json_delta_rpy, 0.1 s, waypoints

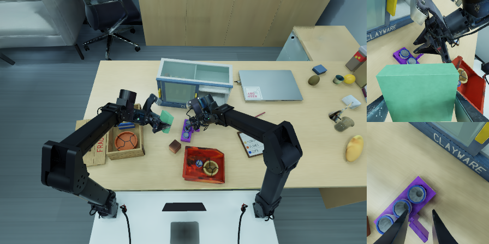R 379 -43 61, 37 36 -86, 55 -83 -11, 31. L 322 94 154, 15 -82 -55, -75 -46 48, 76. Camera -113 30 866, 52 -2 -85, 0 -100 2

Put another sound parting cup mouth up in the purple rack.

{"right": {"position": {"x": -10.0, "y": -22.3, "z": 14.2}, "rotation": {"roll": 12.8, "pitch": -15.1, "yaw": 14.5}, "grip": 0.34}, "left": {"position": {"x": 15.4, "y": -2.6, "z": -36.4}, "rotation": {"roll": 25.9, "pitch": 4.9, "yaw": 1.6}, "grip": 0.71}}
